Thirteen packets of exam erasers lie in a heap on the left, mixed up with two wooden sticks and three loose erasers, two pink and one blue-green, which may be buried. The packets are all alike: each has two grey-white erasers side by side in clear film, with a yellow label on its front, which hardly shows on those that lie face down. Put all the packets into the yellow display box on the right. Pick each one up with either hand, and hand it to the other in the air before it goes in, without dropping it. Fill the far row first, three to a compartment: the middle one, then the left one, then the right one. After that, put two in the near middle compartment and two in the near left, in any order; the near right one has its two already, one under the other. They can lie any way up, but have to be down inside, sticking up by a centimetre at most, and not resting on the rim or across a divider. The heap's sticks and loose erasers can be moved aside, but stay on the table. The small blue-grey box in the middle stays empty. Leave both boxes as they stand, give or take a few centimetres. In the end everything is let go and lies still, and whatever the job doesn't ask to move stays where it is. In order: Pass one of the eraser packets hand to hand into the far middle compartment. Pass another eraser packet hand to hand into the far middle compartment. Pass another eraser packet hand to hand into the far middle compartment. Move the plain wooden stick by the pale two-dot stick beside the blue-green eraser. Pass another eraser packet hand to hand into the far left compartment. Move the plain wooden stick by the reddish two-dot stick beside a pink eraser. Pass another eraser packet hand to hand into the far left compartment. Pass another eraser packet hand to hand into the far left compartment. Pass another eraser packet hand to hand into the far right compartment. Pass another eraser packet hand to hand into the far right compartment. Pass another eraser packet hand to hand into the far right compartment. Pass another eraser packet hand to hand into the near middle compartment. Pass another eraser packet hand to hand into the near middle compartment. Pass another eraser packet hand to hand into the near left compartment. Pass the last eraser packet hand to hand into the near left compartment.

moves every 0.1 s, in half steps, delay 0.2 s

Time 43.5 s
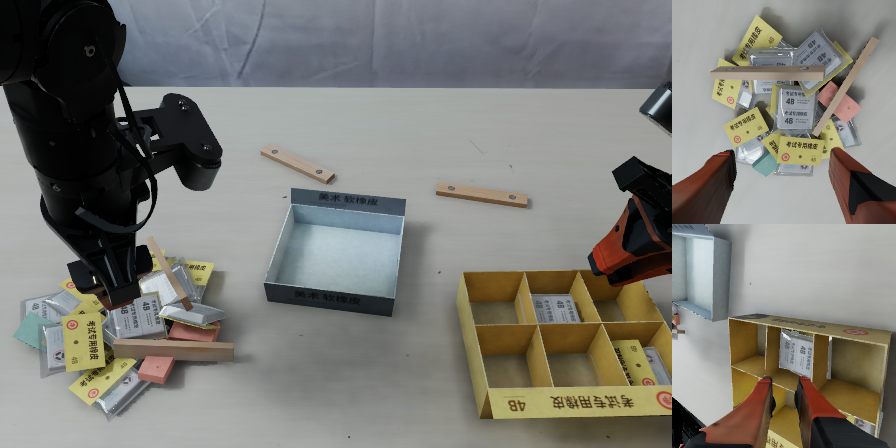C545 R557598335443582503582557500018 L449594333485598512547518414065

L496498497
hold
hold
hold
hold
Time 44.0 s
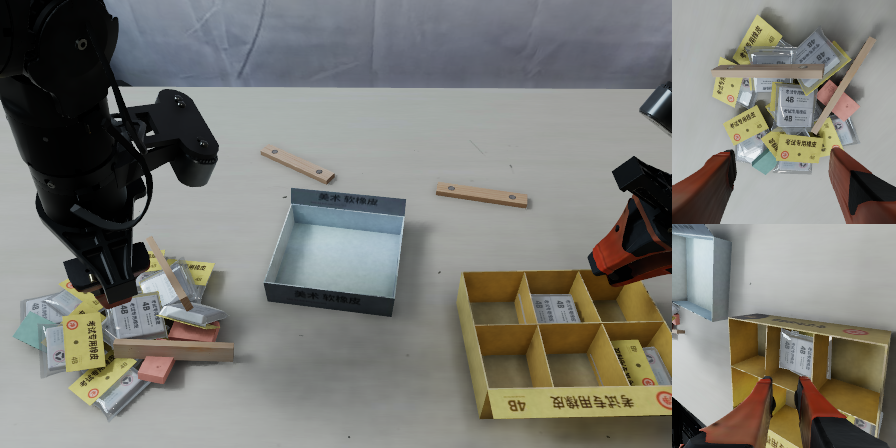C545 R557598335443582503582557500018 L449593333486598512548517414065

L482514478503508510500
L464526458507516521500
L468522465508514519500
L475536475509520518500
L478546480510522515500
L482548483509522513500
L486544494507516510500
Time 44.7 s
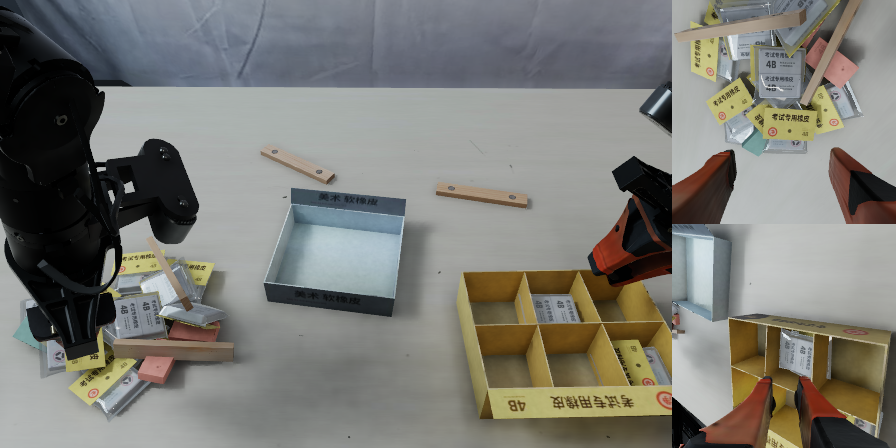C545 R557598335443582503582557500018 L442598325476596514538523411065

L491538505507512505500
L494536510505510502500
L496532509504508503500
L495530507
L495528507
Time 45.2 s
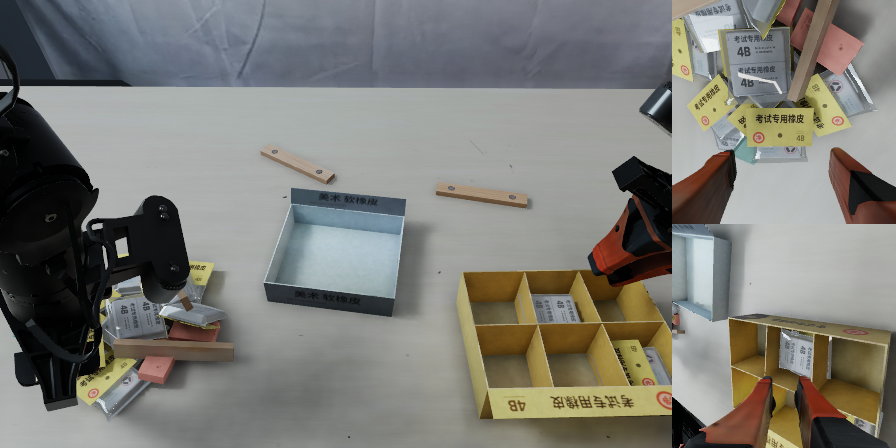C545 R557598335443582503582557500018 L439605324473594521528528408065

L495526507
L495526507
L494526506
L494526506
L496520505
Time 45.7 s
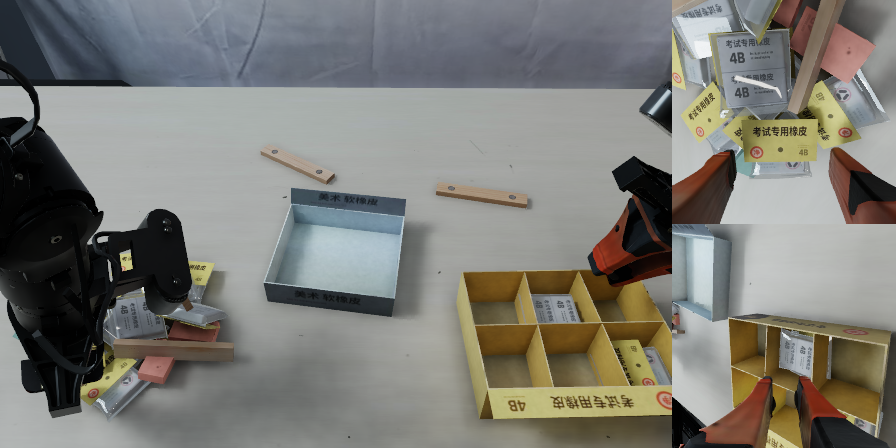C545 R557598335443582503582557500018 L438609325473594522527529408065

L496516502
L498512501
L497510499
L497510499
L498510501
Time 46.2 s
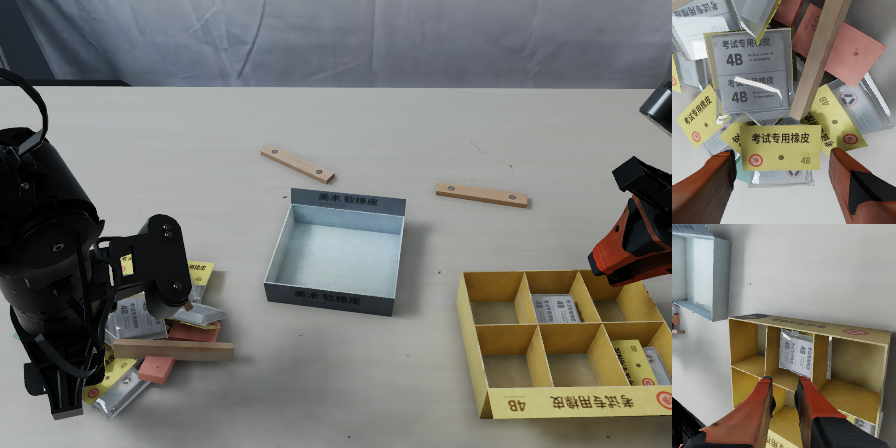C545 R557598335443582503582557500018 L438611326473594522527529408065

L498508501
L500504500
hold
hold
L500504500500500500460
L498506501500500500460
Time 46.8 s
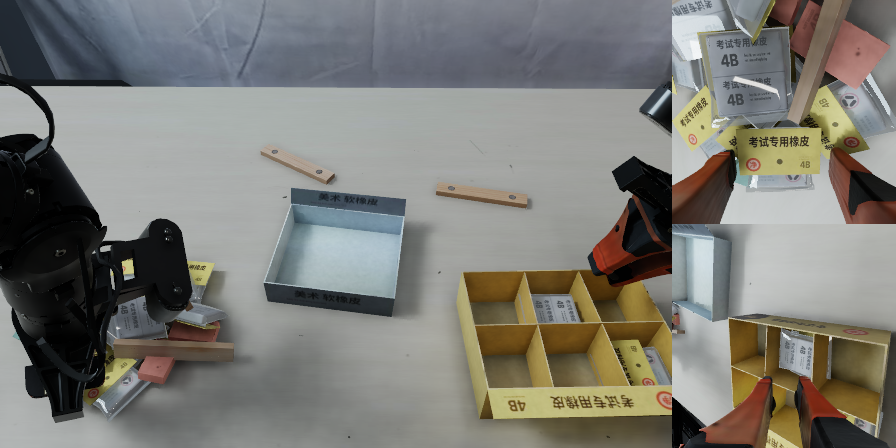C545 R557598335443582503582557500018 L437612326473594522527529408065

L498504501500500500460
L500502500497500499460
L500502500497500499460
L499502498498500501460
hold
